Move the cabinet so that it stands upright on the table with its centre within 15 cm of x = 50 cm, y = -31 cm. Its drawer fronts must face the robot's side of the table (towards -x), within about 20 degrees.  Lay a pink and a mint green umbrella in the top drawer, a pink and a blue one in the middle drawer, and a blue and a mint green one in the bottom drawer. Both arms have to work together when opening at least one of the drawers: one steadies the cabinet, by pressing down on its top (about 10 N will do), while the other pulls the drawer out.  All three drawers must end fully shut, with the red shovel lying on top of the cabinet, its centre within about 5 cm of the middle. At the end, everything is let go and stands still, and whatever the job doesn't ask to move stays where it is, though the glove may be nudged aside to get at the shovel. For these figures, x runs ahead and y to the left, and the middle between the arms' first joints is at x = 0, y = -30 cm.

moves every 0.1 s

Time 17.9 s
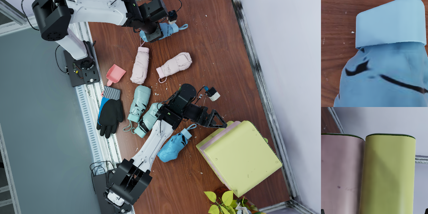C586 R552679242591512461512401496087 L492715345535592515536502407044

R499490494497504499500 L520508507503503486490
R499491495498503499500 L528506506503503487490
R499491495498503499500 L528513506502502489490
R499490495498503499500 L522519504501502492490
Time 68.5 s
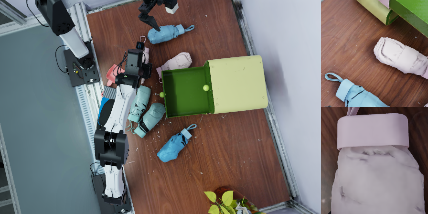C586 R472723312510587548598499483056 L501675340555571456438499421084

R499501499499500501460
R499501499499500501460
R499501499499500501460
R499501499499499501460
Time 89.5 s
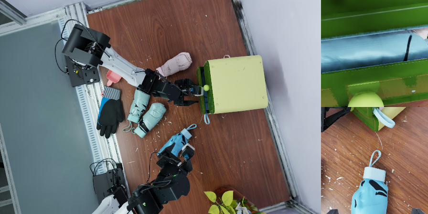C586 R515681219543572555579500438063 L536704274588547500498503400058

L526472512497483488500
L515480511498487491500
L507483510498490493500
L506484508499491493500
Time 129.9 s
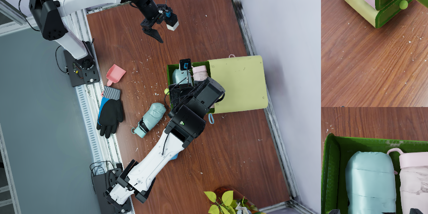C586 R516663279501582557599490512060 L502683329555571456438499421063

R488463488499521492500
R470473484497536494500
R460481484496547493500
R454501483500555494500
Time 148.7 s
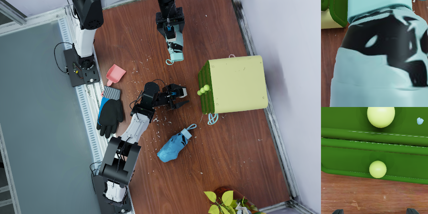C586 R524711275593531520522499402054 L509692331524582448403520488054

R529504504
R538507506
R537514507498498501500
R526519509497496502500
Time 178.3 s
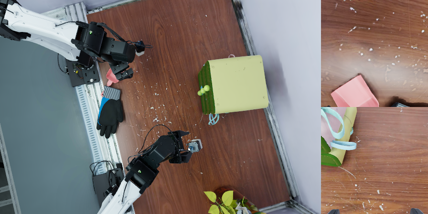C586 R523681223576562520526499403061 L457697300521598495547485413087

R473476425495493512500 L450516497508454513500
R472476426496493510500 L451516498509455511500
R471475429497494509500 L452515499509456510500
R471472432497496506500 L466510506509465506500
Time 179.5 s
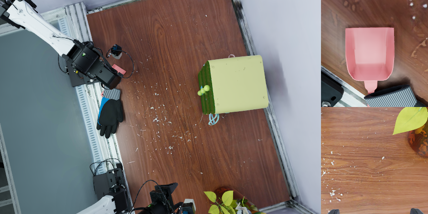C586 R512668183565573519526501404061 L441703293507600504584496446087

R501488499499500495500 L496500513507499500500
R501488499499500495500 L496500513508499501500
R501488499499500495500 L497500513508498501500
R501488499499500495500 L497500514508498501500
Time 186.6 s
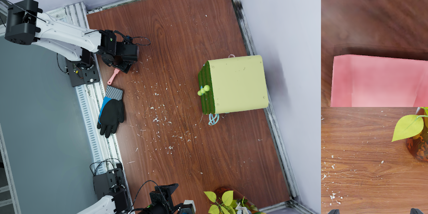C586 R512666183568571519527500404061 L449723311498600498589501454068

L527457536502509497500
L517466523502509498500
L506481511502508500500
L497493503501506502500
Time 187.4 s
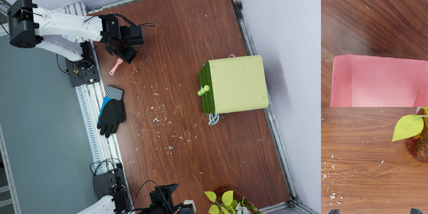C586 R512666183568571519527500404061 L453714318499600499586501448068

L504495502
L505495502
L504495502
L505495502
L505495502
L505495502
L505495502
L505495502
L505495502
L504496502
L503496501
L502498501
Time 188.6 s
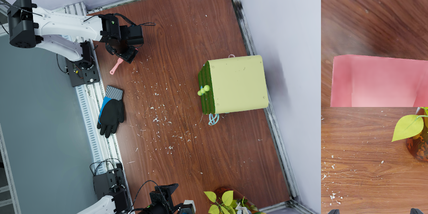C586 R512666183568571519527500404061 L454714318499600500585501448068

L502498500
L502498500
L502498500
L502498501
L502498501
L502498500
L523481494500508494500
L545464487500516489500
L563450480501522484500
L565448476502525483500
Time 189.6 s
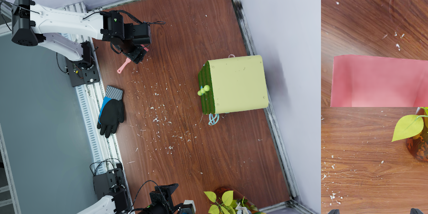C586 R512666183568571519527500404061 L469701315513599501576490436068

L560451475503524484500
L559452476504524484500
L560452477506523483500
L563451477507523481500
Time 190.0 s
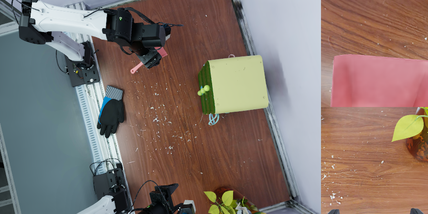C586 R512666183568571519527500404061 L486686308529596499558482421068

L564450477508523480500
L567450476508523480500
L569449476508522479500
L571448474508522478500
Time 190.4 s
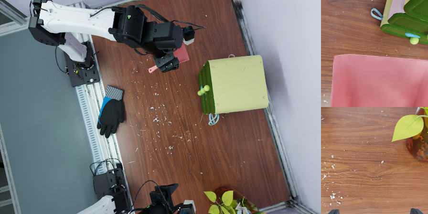C586 R512666183568571519527500404061 L509668300549587497532479408068

L570448473508521476500
L571446472508521474500
L573446471509520472500
L577446470510520470500
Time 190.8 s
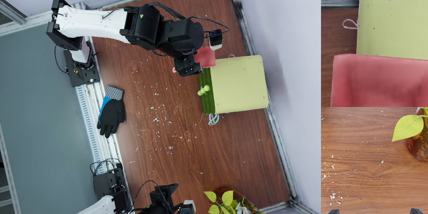C586 R512666183568571519527500404061 L530652293566574492509482402068

L581451469512521468500
L584455468513521466500
L573474472512518472500
L560490475510515477500
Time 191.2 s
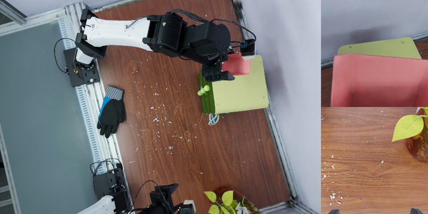C586 R512666183568571519527500404061 L552643287581557488489494401068

L548505479506511484500
L545510481502508485500
L544515482499506487500
L542520482498505489500
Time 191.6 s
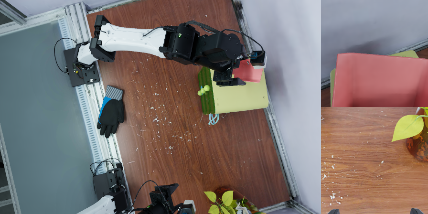C586 R512666183568571519527500404061 L563648284585550486484501401068

L535532484498504495500
L527542485499504501500
L517543487499504503500
L511541489499504503500
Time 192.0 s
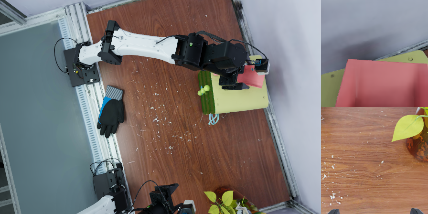C586 R512666183568571519527500404061 L569659283584553487483501401067

L508536489498504500500
L507528490498504497500
L507509490497503494500
L500500500500500500500
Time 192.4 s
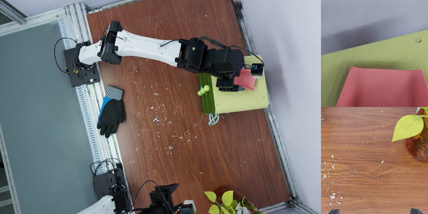C586 R512666183568571519527500404061 L569668283582556487483501401067

L500500500
hold
L502502498
L503500498
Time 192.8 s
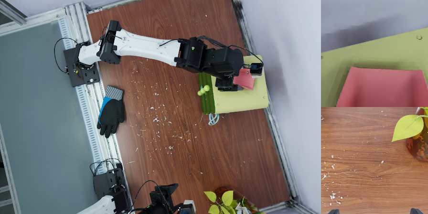C586 R512666183568571519527500404061 L568668283581558487484501401067

L503500498
L503500498499501499521
L503500498499501499521
L503500498499501499512
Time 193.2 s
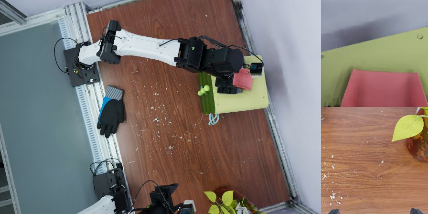C586 R512666183568571519527500404061 L568667283581558488484501401087

L504500496
L504500496
L504500497
L502495498
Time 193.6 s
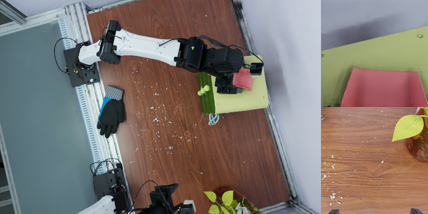C586 R512666183568571519527500404061 L568667283580558488484502401087

L498489498
L486478500
L474467502
L454458508
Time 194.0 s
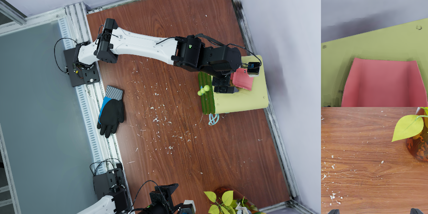C586 R512666183568571519527500404061 L563666284578561488484502401087

L441450512499500496500
L432461524498497499500
L430476533498494502500
L429496540497492505500
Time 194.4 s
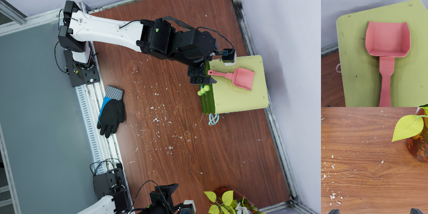C586 R512666183568571519527500404061 L539656292576564490486502401087

L429510546497490507500
L429513545496489506500
L429510542496489504500
L429507540496488502500
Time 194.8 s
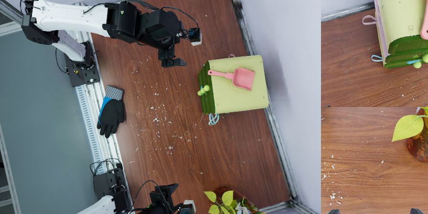C586 R512666183568571519527500404061 L513662308570572499498501400087

L429508539496488501500
L429511539496487499500
L428514538496486498500
L428516537498485498500
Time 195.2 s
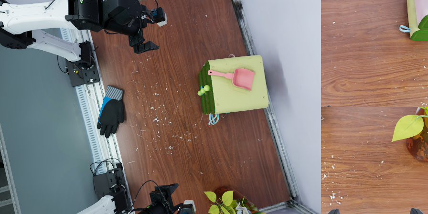C586 R512666183568571519527500404061 L488665323568572511515500401087

L430515535499484497500
L456511521499490498500
L481508507499497499500
L502504497499503499500
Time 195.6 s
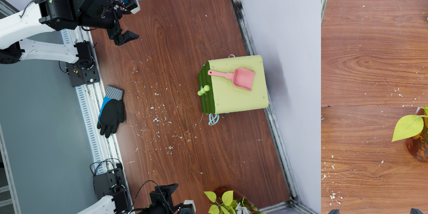C586 R512666183568571519527500404061 L471666332568570522530501404087

L507505496498503499500
L507503496498503498500
L506502496498503498500
L506502496499503498500
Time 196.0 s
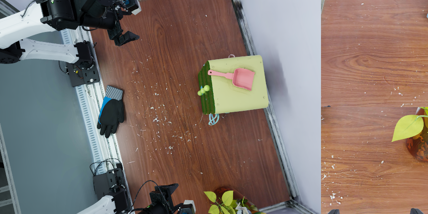C586 R512666183568571519527500404061 L471667331567571521529501404087

L507502496499503498500
L507502496499502497500
L507501497499502497500
L507501497499502497500
L507500497499502497500
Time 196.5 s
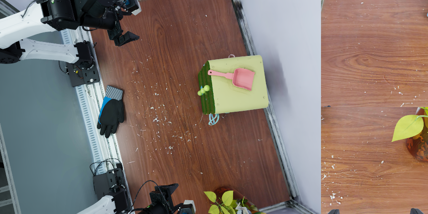C586 R512666183568571519527500404061 L471668331567572520528501404087

L507500497499502497500
L507500497499502497500
L507500497499502497500
L507500497499502497500
L507500497499502497500
L506498498499502497500
L505497498499501497500
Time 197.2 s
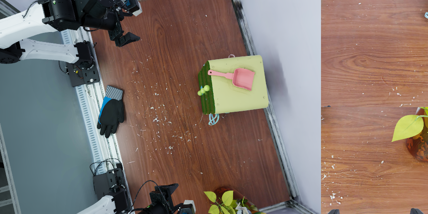C586 R512666183568571519527500404061 L472668331567571519527500404087

L504498499
L502499500
hold
hold
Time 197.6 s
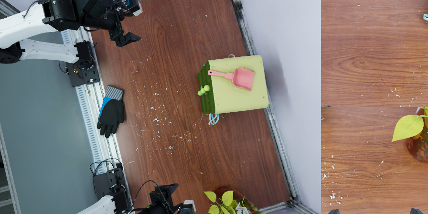C586 R512666183568571519527500404061 L473668331568571518527499404087

hold
hold
hold
hold
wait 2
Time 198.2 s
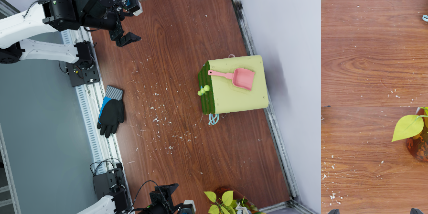C586 R512666183568571519527500404061 L473668331569570518527499404087

hold
hold
hold
hold
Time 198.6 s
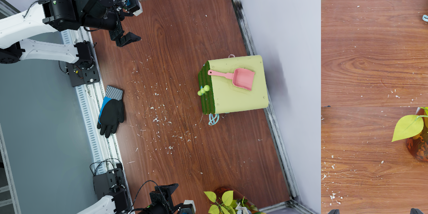C586 R512666183568571519527500404061 L473668331569570518527499404087

hold
hold
hold
hold
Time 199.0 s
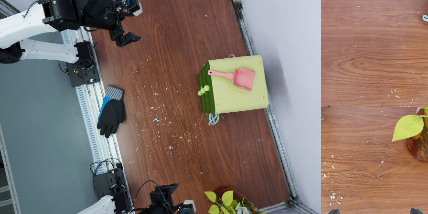C586 R512666183568571519527500404061 L473668331569570518527499404087

done
